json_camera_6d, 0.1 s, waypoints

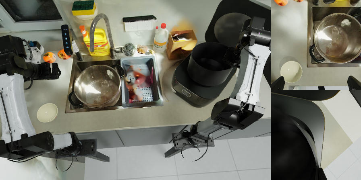R 450 -117 717, 35 18 92, 81 44 -39, 6. L -381 -72 688, -1 -2 100, 100 -7 1, 95. Camera 893, -2 -46 -89
{"right": {"position": [0.450, -0.117, 0.717], "rotation": [0.476, -0.880, -0.006, 0.807, 0.439, -0.394], "gripper": 0.006}, "left": {"position": [-0.381, -0.072, 0.688], "rotation": [-0.069, -0.997, -0.017, 0.998, -0.069, 0.012], "gripper": 0.095}}

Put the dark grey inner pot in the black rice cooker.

{"right": {"position": [0.454, -0.123, 0.716], "rotation": [0.537, -0.837, -0.105, 0.777, 0.539, -0.324], "gripper": 0.000}, "left": {"position": [-0.381, -0.072, 0.688], "rotation": [-0.069, -0.997, -0.017, 0.998, -0.069, 0.011], "gripper": 0.095}}
